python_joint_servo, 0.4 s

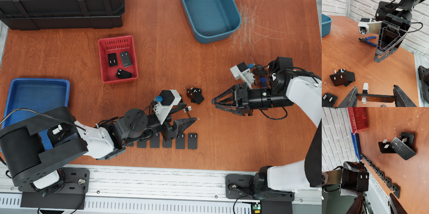R joints -3 93 46 -52 -63 -6, 232 -166 102, -2 90 -44, -7 -44 -90, 38. L joints -60 104 25 67 6 -19, 198 -77 104, 40 -89 -21, -83 -45 34, 50. Camera 8 4 855, 26 -1 -96, 4 -100 2
right.servo_j([-0.058, 1.627, 0.809, -0.911, -1.106, -0.103])
right.gripper.move(0.038)
left.servo_j([-1.042, 1.819, 0.441, 1.169, 0.103, -0.328])
left.gripper.move(0.050)

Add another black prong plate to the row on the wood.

right.servo_j([0.001, 1.898, 0.933, -1.258, -1.294, -0.417])
left.servo_j([-1.040, 1.837, 0.443, 1.216, 0.131, -0.320])
left.gripper.move(0.043)
